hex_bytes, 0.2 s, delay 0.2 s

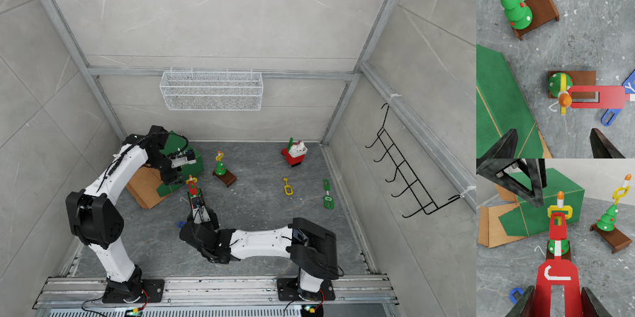R -131 719 354, -33 39 86, 93 1 35, 43. L -218 692 491, 38 91 15, 34 1 -94, 71. Camera 876, 2 76 65, 100 -2 0

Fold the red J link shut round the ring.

80C7FF81C800800800FFF80080080080080080040E
